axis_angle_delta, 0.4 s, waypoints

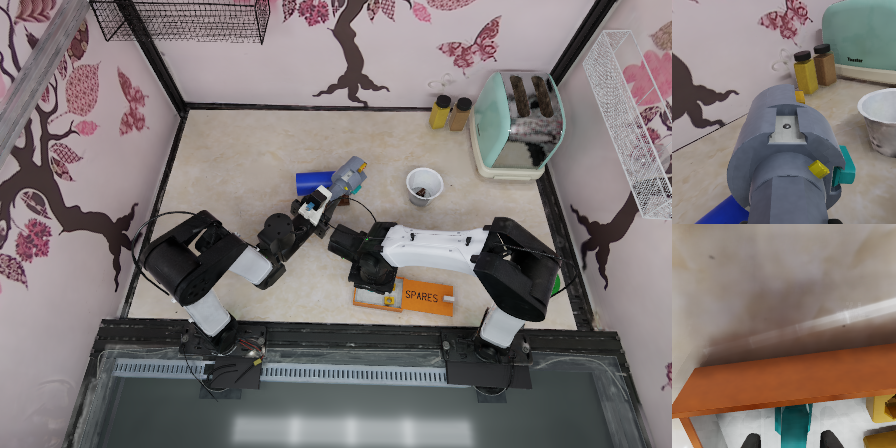R 137 -42 31, -1 0 -100, -27 -96 1, 27. L 319 59 148, 80 -60 -4, -59 -78 -23, 34. Camera -130 20 875, 46 3 -89, 3 -100 -2

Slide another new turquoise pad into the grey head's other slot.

right position: 0.1 -0.4 -0.7; rotation: -0.05 0.08 -1.00 0.6; gripper: 2.7
left rotation: -0.59 -0.38 -0.72 0.1; gripper: 0.0
